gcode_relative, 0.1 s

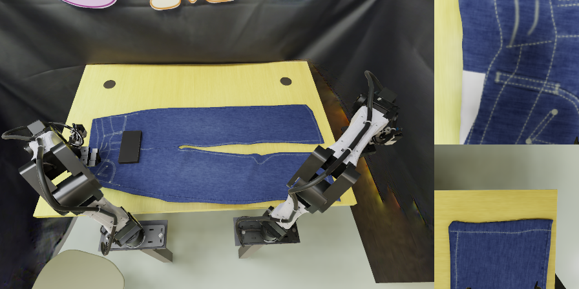R 201 -498 212, -1 -33 -94, -100 -1 1, 39. L 269 431 80, 30 0 -95, -1 -100 0, 91. Camera -156 -31 877, 51 -3 -86, -4 -100 2

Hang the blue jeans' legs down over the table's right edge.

T1 G91 G1 X0.0 Y0.0 Z0.0 A0.0 B0.0 C0.0 S40.1
T2 G91 G1 X-3.6 Y6.6 Z-2.5 A-0.1 B-0.5 C0.0 S91.5
